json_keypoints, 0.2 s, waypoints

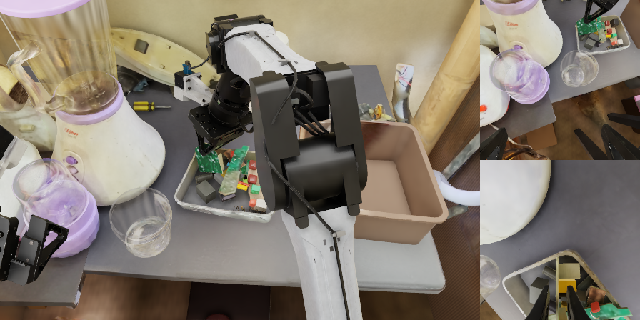R 443 23 69, 0 34 -94, 65 -72 -26, 19. L 208 227 215, 60 -24 -76, -36 -93 2, 94. Camera -57 -20 665, 62 -2 -78, -3 -100 0
{"right": {"points": [443.8, -17.2, 181.8, 430.8, 37.3, 73.9, 456.1, 9.3, 63.8]}, "left": {"points": [136.7, 255.9, 306.9, 188.0, 173.5, 216.3, 228.5, 279.9, 214.0]}}

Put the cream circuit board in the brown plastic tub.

{"right": {"points": [444.9, -14.1, 180.2, 437.6, 35.5, 70.3, 454.8, 16.7, 63.9]}, "left": {"points": [136.4, 256.4, 307.1, 188.0, 173.8, 216.5, 228.7, 280.9, 214.5]}}
